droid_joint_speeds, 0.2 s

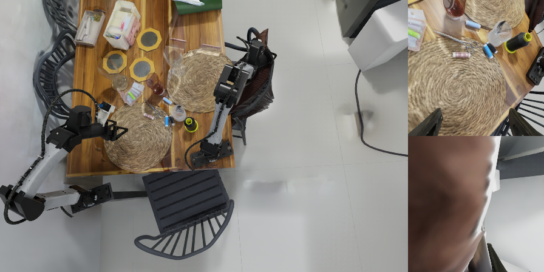R joints -44 134 79 19 26 -60, 358 -765 16, 21 -82 -53, -8 -55 83, 21. L joints -43 82 67 -42 20 -6, 223 20 182, 13 -60 -79, -72 -61 34, 80. Camera -186 -342 1160, 24 3 -97, -33 -94 -11

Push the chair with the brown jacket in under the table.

[0.06, 0.07, 0.07, -0.11, 0.04, 0.02, 1.00, -0.63, 0.21, -0.10, 0.40, 0.25, -0.27, 0.15]
